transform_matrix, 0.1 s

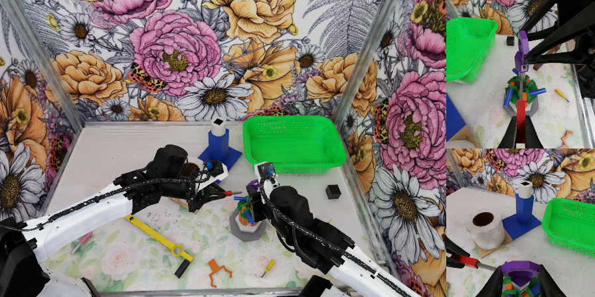R 247 -147 256, 86 33 -38, 36 -93 1, 38. L 243 -54 229, 14 -85 -51, -99 -16 0, 8. Camera -145 -50 876, 65 -1 -76, -2 -100 0
right matrix: 0.348 0.363 0.864 0.247 0.147 -0.932 0.332 -0.147 0.926 0.012 -0.377 0.256; gripper: 0.038
left matrix: 0.087 -0.987 0.137 0.243 -0.502 -0.162 -0.849 -0.054 0.860 0.005 -0.510 0.229; gripper: 0.008

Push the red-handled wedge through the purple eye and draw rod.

right matrix: 0.293 0.451 0.843 0.241 0.122 -0.892 0.435 -0.137 0.948 -0.025 -0.316 0.287; gripper: 0.000
left matrix: 0.086 -0.987 0.137 0.243 -0.502 -0.161 -0.850 -0.054 0.861 0.004 -0.509 0.229; gripper: 0.000
